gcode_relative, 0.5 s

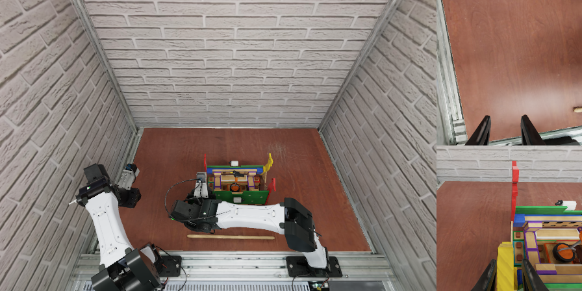R 248 123 188, 90 1 -43, 1 -100 0, 30. L 210 388 186, 41 -8 -91, -18 -98 0, 31. Camera -118 65 903, 63 0 -78, 0 -100 0

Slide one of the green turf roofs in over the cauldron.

T1 G91 G1 X-0.2 Y-0.5 Z0.7 A0.0 B0.0 C0.0 S31.4
T2 G91 G1 X0.0 Y0.0 Z0.0 A0.0 B0.0 C0.0 S31.9
